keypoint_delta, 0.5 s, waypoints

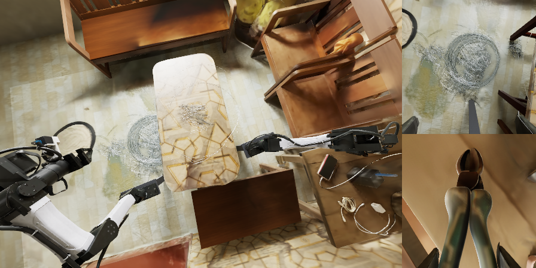R 942 858 27, 52 83 -21, -38 0 -93, 55. L -500 565 -12, -17 89 43, 92 -1 38, 92. Camera 886, 0 99 14, 100 0 0

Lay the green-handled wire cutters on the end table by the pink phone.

R503509493481498441508495521 L500500500
